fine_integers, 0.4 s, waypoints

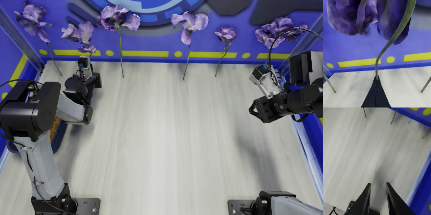R 275 -283 197, 38 17 -91, 42 -91 0, 33. L 531 311 97, 100 4 -4, 4 -99 -13, 0. Camera -11 5 702, 50 1 -87, 1 -100 0
27512,-28289,19674,-29186,-6361,-6342,3303,53076,31057,9682,-21827,939,-20866,0

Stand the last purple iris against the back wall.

27498,-28303,19650,-29191,-6358,-6331,3408,54875,32579,8209,-21780,267,-20497,0
